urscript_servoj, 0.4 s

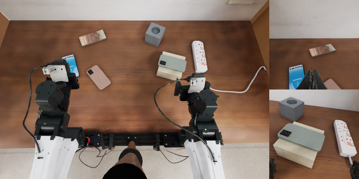R joints -1 21 15 -16 1 -6, 252 -252 181, 93 -2 -37, 2 -99 11, 91. L joints -1 30 27 -9 -6 3, 276 261 263, 97 9 -22, 7 -99 -8, 0. Camera -17 -2 806, 34 -1 -94, 0 -100 1
servoj([-0.0207, 0.3600, 0.2669, -0.2832, 0.0174, -0.1028]) # right
rq_move(0) # right
servoj([-0.0203, 0.5316, 0.4670, -0.1629, -0.1085, 0.0530]) # left
rq_move(255) # left

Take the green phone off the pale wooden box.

servoj([0.0004, 0.5457, 0.4677, -0.3869, 0.0213, -0.2404]) # right
servoj([-0.0283, 0.8154, 0.7656, -0.2166, -0.0994, 0.0445]) # left
